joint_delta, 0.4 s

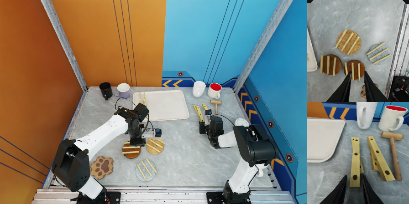R joints 5 106 34 39 0 -1, 424 -265 24, 83 8 -55, 10 -100 1, 34. L joints -34 90 72 -64 12 54, 235 105 129, 1 -25 -97, -100 -3 -1, 29. Camera -129 51 874, 65 0 -76, 0 -100 0

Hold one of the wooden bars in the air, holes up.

R499500496522499500499 L442623569506431635499
